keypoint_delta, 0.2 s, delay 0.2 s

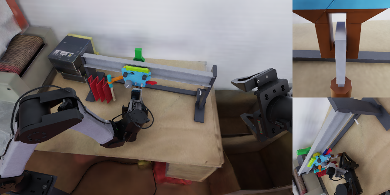R 226 347 242, -26 64 72, 39 76 -53, 91. L -30 632 440, 16 21 97, 99 1 -17, 15. Camera 673, 0 81 58, 100 0 0

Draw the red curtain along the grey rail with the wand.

R500500500498497502502503497 L572504482480502502510502496
